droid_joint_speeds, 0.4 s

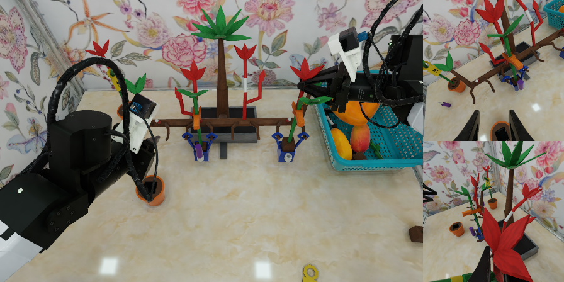R joints -2 103 90 -19 -68 -22, 453 -167 301, 35 91 -20, 91 -39 -16, 9. L joints -28 62 60 -28 -10 13, 322 164 285, 84 -25 -49, -42 -86 -29, 34. Camera -2 -1 710, 59 7 -80, 4 -100 -5

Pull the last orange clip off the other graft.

[0.00, 0.09, 0.43, -0.38, 0.00, 0.05, 1.00, -0.27, 0.02, -0.17, 0.21, 0.06, -0.07, 0.63]
